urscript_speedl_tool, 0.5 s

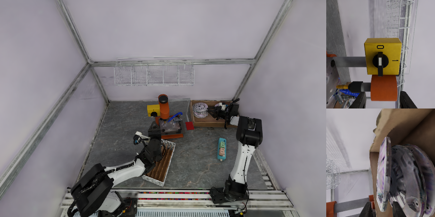R 347 803 686, -72 27 64, 24 96 -14, 26. L -62 644 434, -8 1 100, 2 -100 1, 40. Camera 882, -1 75 66, 100 2 0

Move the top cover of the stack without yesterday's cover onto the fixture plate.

speedl(in_tool([0.007, 0.009, 0.021, 0.00, 0.03, -0.04]), a=5) # right
rq_move(255) # right
speedl(in_tool([0.000, 0.000, 0.000, 0.00, 0.00, 0.00]), a=5) # left
rq_move(144) # left
